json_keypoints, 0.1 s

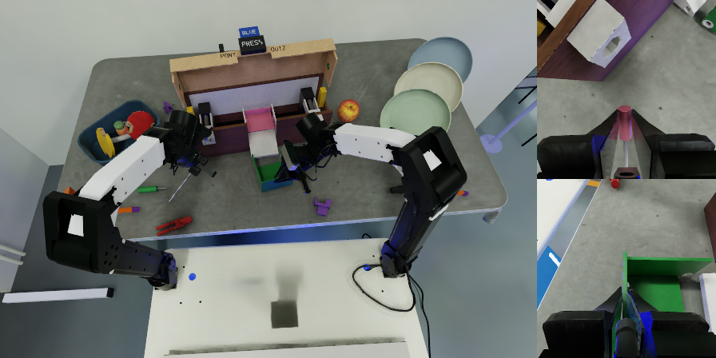R 249 -7 64, -16 69 -70, 97 24 1, 4. L 304 224 85, 36 -5 -93, -60 -78 -18, 14. Camera -150 31 819, 47 -1 -88, -5 -100 -1
{"right": {"points": [268.6, -90.3, 148.2, 237.4, -10.3, 63.5, 260.6, -4.6, 63.7]}, "left": {"points": [261.5, 230.1, 197.4, 294.1, 210.7, 82.3, 314.3, 236.8, 88.5]}}

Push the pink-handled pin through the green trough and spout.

{"right": {"points": [268.6, -90.4, 148.4, 239.2, -10.0, 63.8, 258.7, -5.2, 63.9]}, "left": {"points": [264.0, 224.7, 204.3, 306.8, 207.8, 93.1, 315.7, 225.6, 95.6]}}
